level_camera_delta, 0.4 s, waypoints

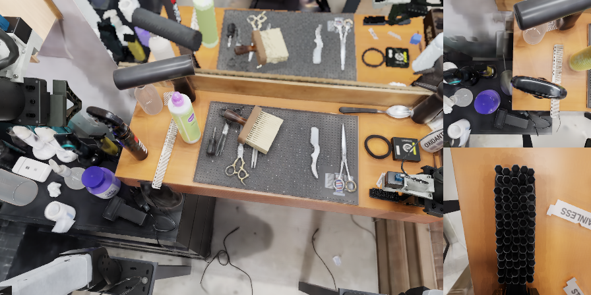R 395 699 151, -25 97 4, 22 1 97, 20. L -320 391 258, 5 87 49, 99 1 -11, 92. Camera 714, -7 92 39, 100 7 0

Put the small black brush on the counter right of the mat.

R500499501500500500518 L500500500
